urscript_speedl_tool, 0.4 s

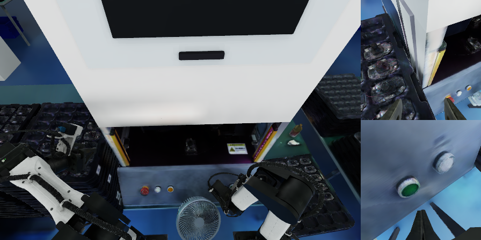R 242 890 276, 32 81 49, 85 -1 -53, 0. L -324 545 320, 34 57 75, 92 -2 -40, 48. Camera 1045, -1 77 63, 100 1 0

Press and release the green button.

speedl(in_tool([0.016, -0.042, 0.032, 0.06, 0.00, 0.02]), a=5) # right
rq_move(255) # right
speedl(in_tool([0.000, 0.000, 0.000, 0.00, 0.00, 0.00]), a=5) # left
rq_move(124) # left
